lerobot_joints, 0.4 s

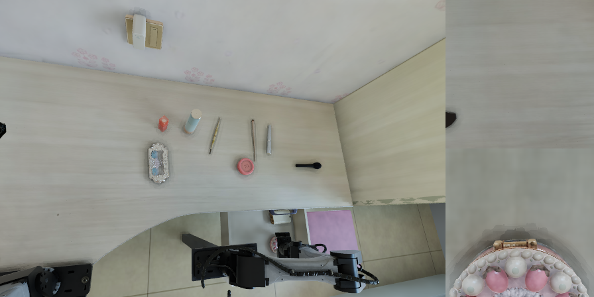R joints -94 168 72 22 -1 -3, -29 -610 -305, -1 -28 -96, -100 2 0, 93. L joints 12 77 98 -84 7 12, 279 269 309, 47 -2 -88, -4 -100 1, 93. Camera 146 8 705, 27 -32 -91, -4 -95 32
{"right_j1.pos": -94.4, "right_j2.pos": 167.9, "right_j3.pos": 72.1, "right_j4.pos": 21.9, "right_j5.pos": -0.9, "right_j6.pos": -3.4, "right_grip.pos": 99, "left_j1.pos": 12.1, "left_j2.pos": 77.4, "left_j3.pos": 98.5, "left_j4.pos": -83.6, "left_j5.pos": 6.8, "left_j6.pos": 12.2, "left_grip.pos": 100}

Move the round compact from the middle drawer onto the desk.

{"right_j1.pos": -94.2, "right_j2.pos": 170.6, "right_j3.pos": 75.0, "right_j4.pos": 20.6, "right_j5.pos": -0.7, "right_j6.pos": -3.3, "right_grip.pos": 100, "left_j1.pos": 12.1, "left_j2.pos": 77.4, "left_j3.pos": 98.5, "left_j4.pos": -83.6, "left_j5.pos": 6.8, "left_j6.pos": 12.2, "left_grip.pos": 100}
